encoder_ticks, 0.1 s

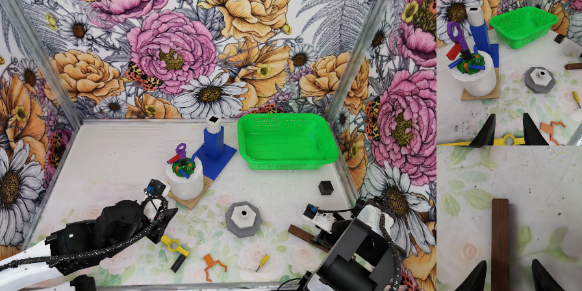R joints -45 79 40 -56 -29 -103, 187 -375 46, 29 39 -88, 84 -54 4, 51. L joints -63 49 44 -27 -21 -13, 188 72 232, 68 -55 -49, -62 -78 2, 31. Camera -145 -50 876, 65 -1 -76, -2 -100 0
1541,2948,2507,1416,1720,874,51,1337,2607,2554,1745,1809,1900,31

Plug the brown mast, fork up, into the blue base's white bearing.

1573,2959,2473,1491,1722,924,52,1337,2607,2554,1745,1809,1900,31
